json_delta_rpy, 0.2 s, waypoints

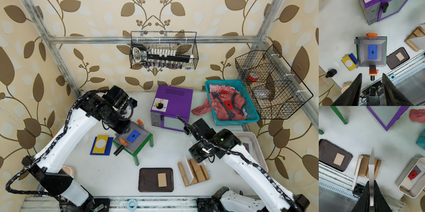R 185 -200 197, 29 9 -95, 52 -85 8, 7. L 266 123 277, 23 -16 -96, -59 -80 -1, 42. Camera -123 -40 907, 63 1 -78, 0 -100 -1

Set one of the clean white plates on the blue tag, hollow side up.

{"right": {"position": {"x": 39.2, "y": 54.1, "z": 33.3}, "rotation": {"roll": -2.3, "pitch": -29.7, "yaw": 27.9}, "grip": 0.00}, "left": {"position": {"x": 2.6, "y": -2.5, "z": -0.5}, "rotation": {"roll": -0.3, "pitch": 0.2, "yaw": -0.6}}}
